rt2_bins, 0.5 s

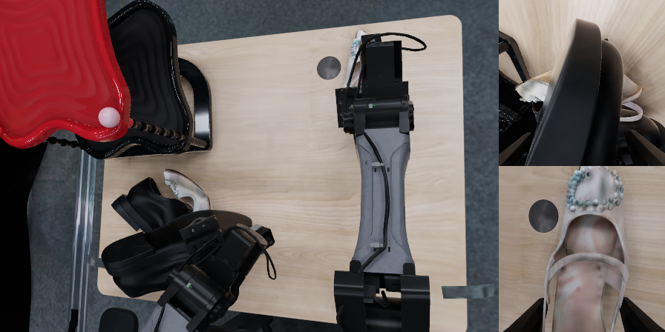R 496 -135 68, 33 20 -92, 9 -98 -18, 72. L 225 160 104, 31 50 -81, -86 -22 -47, 91. Camera 300 -199 867, 9 34 -94, 3 -94 -34

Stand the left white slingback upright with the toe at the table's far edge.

0 128 128 128 128 128 128 167 128 128 128 128 128 128 0
